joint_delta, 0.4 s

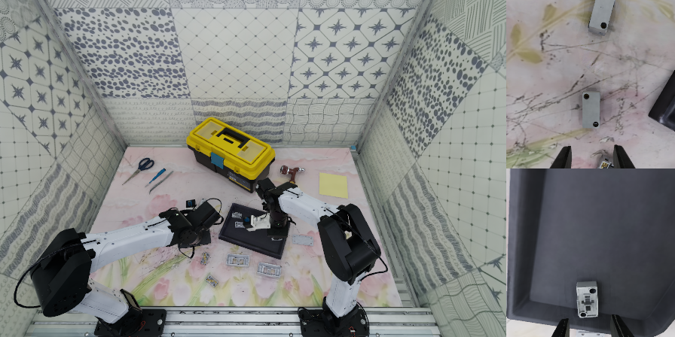R joints 30 103 69 -57 0 -57, 271 -145 53, -1 -1 -100, 100 -4 -1, 30. L joints -46 87 53 -43 -21 -55, 248 131 73, 37 7 -93, 19 -98 0, 32. Camera -109 -63 886, 63 0 -77, 0 -100 0

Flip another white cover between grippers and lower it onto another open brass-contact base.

R492510462553500499499 L500500500500500500501
